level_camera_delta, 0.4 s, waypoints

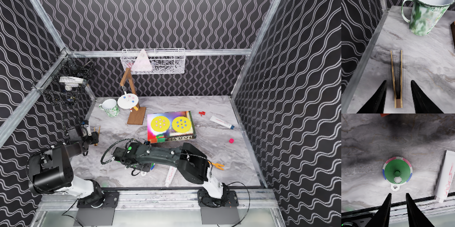R -147 787 274, 5 98 20, 97 0 -22, 30. L -500 805 473, -14 68 72, 98 0 19, 45. Camera 867, -1 78 63, 100 1 0

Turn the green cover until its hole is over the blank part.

R502510520487450497510 L500500500500500500499
